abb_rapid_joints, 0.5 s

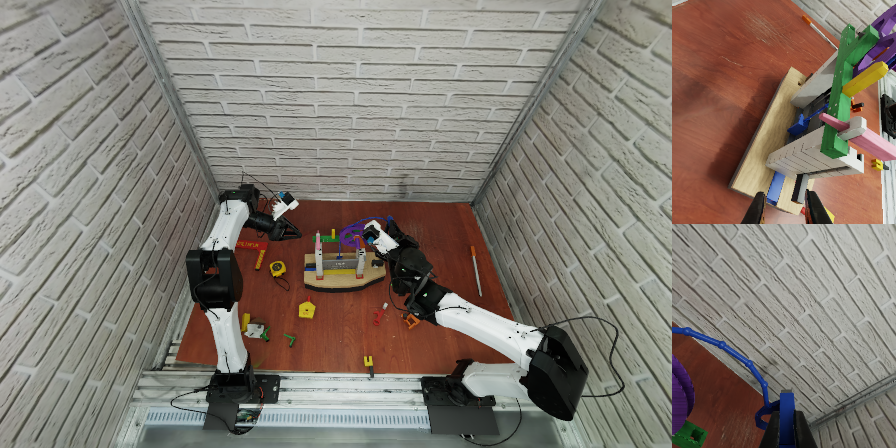R joints 45 75 48 27 42 -51, 361 -106 318, 100 5 0, 4 -63 77, 9. L joints 2 119 109 -78 58 55, 413 177 205, 5 -84 -53, -82 -34 46, 25. Camera -107 56 915, 62 -1 -79, 1 -100 2
T_ROB_R: MoveAbsJ [45.3,74.6,47.6,27.5,42.3,-51.0], vmax, fine, tool0;
T_ROB_R: g_MoveTo 9.3;
T_ROB_L: MoveAbsJ [2.3,119.1,109.3,-77.7,57.7,54.6], vmax, fine, tool0;
T_ROB_L: g_MoveTo 25.4;

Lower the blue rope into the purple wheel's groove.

T_ROB_R: MoveAbsJ [43.6,77.1,38.6,39.6,40.2,-41.5], vmax, fine, tool0;
T_ROB_R: g_MoveTo 0.0;
T_ROB_L: g_MoveTo 25.3;
